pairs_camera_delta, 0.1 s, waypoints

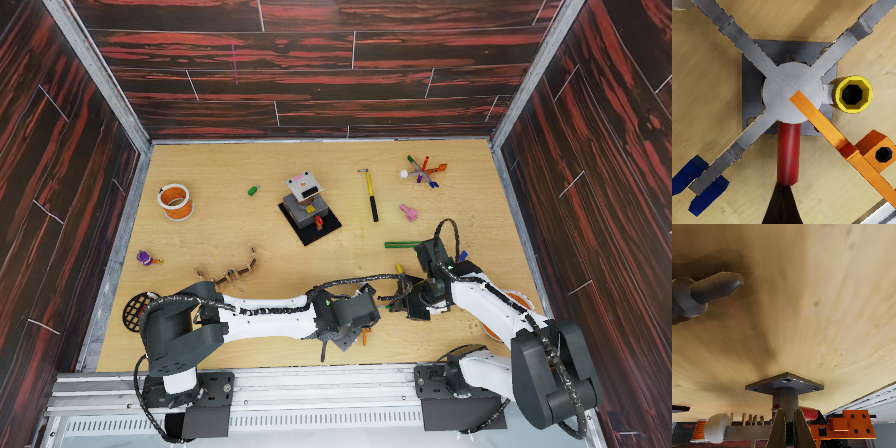R 141 205 913, -52 43 74, 1 87 -50, 6. L 18 250 899, 18 31 93, 72 60 -34, 0. Camera 936, 1 -50 -86

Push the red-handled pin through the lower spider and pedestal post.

R: rotation rx=-0.2 ry=-0.1 rz=+0.0 grip=-6 | L: position x=-3 y=+0 z=-1 rotation rx=+0.2 ry=-0.1 rz=+0.2
